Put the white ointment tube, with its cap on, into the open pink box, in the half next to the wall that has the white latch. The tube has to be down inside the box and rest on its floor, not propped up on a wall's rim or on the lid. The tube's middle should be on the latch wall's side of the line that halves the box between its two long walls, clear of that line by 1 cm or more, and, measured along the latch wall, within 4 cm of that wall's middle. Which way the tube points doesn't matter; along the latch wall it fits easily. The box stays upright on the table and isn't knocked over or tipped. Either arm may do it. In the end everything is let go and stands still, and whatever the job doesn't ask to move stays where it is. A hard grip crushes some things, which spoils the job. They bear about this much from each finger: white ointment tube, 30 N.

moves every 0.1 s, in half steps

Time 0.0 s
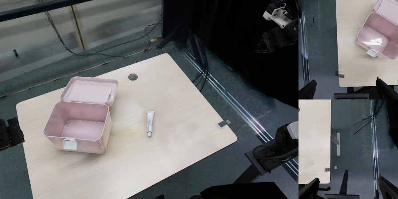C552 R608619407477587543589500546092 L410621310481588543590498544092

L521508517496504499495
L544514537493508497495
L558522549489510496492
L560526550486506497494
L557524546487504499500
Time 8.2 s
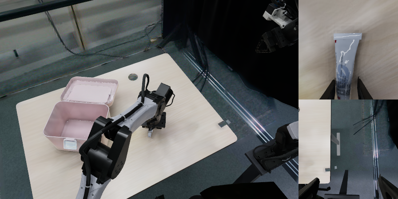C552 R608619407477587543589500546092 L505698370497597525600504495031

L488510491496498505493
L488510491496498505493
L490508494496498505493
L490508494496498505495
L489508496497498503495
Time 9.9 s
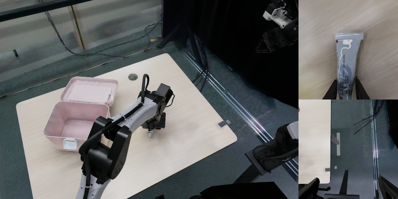C552 R608619407477587543589500546092 L504698368495597522600506496027

L447410488502464501500
L439372497512454496500
L436336509523446490500
L466346527532460485500
L466338525536458484500
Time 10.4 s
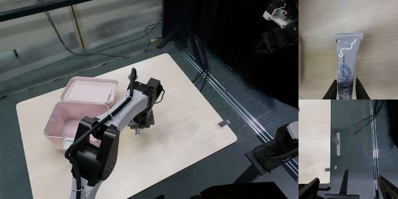C552 R608619407477587543589500546092 L490687361484598513597514519027

L455344515533454487500
L439338508530448488500
L458358524534460485500
L452364524536458486500
L442372511533456487500
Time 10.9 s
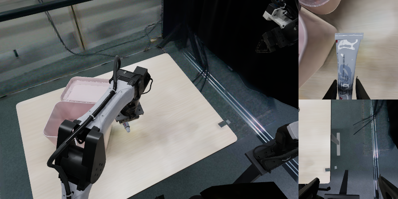C552 R608619407477587543589500546092 L477671358479597512588514545027

L428380504529452488500
L422386506530450488500
L436398509530458490500
L436410509530458490500
L436416503527458491500
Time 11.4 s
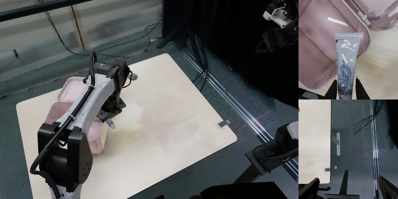C552 R608619407477587543589500546092 L462664355476597507572513568027

L444418501525464491500
L442426501524462493500
L447434503524464493500
L452438502524466493500
L468440505524474494500
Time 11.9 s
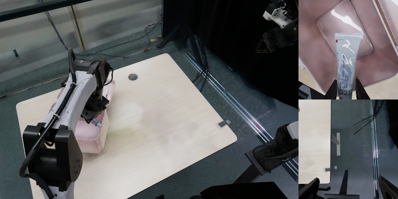C552 R608619407477587543589500546092 L449662353475597502555513583027

L479448505524478494500
L484456507521480495500
L481462505521480495500
L482464508520482497500
L486464507519484497500
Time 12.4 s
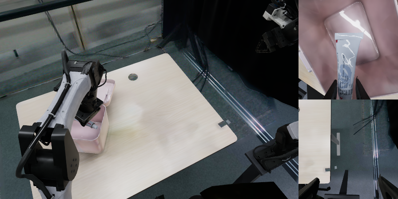C552 R608619407477587543589500546092 L445663351475597498545514588027

L489460513521486495500
L486464514520486497500
L486468514520486497500
L490468515520488497500
L496464516520492497500
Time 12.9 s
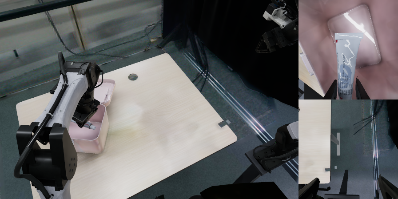C552 R608619407477587543589500546092 L443664351475597496540514591027

L498460516520494497500
L500460517520496497500
L500460517520496497500
L500460517520496497500
L499460513519498497500
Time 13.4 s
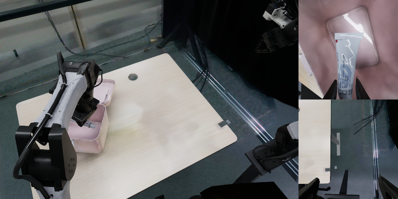C552 R608619407477587543589500546092 L442663352475597499538511592027

L501466509514498497500
L502478507510500497500
L504492506
L504498506
L503500503
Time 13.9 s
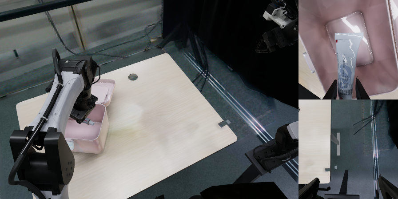C552 R608619407477587543589500546092 L442660352475597504538506592027

L503498503
hold
hold
hold
L488522502497494501500
L478548502497486501500
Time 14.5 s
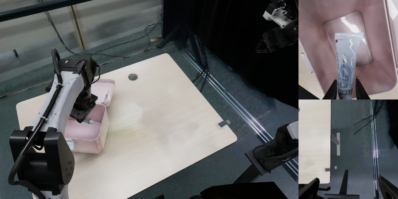C552 R608619407477587543589500546092 L442660353476597505538505593027

L472576500493478502500
L471600486484474502500
L478600485482476502500
L481614484480476501500
L480620481480474503500
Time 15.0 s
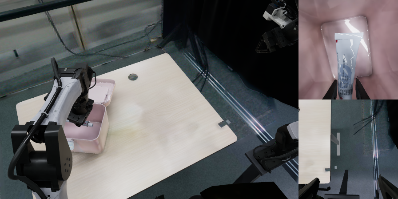C552 R608619407477587543589500546092 L437672355476597503523503597027

L480616479480474503500
L485606473480476503500
L488592470482480502500
L493582469484482502500
L493574469484486502500
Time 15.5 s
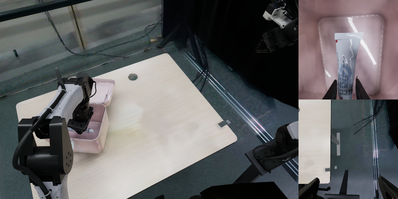C552 R608619407477587543589500546092 L435684355476597497511505599027

L495570468484488502500
L495566468484490502500
L495562470484490502500
L495560470482490502500
L495562470484492502500
